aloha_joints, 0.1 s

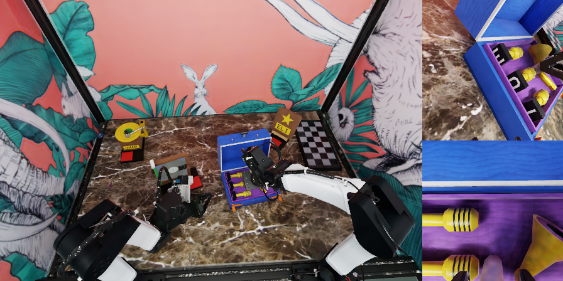R joints 36 93 57 -28 13 25, 324 -116 75, 47 7 -88, 15 -99 0, 34. L joints -37 92 13 58 11 -40, 265 59 71, 61 -71 -36, -38 -66 65, 27. Camera -86 54 827, 63 -3 -78, -6 -100 -1
[-0.646, 1.608, 0.233, 1.007, 0.192, -0.694, 0.28, 0.634, 1.627, 1.001, -0.489, 0.222, 0.429, 0.36]

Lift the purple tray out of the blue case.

[-0.646, 1.608, 0.233, 1.007, 0.192, -0.694, 0.27, 0.633, 1.631, 1.001, -0.483, 0.212, 0.421, 0.36]
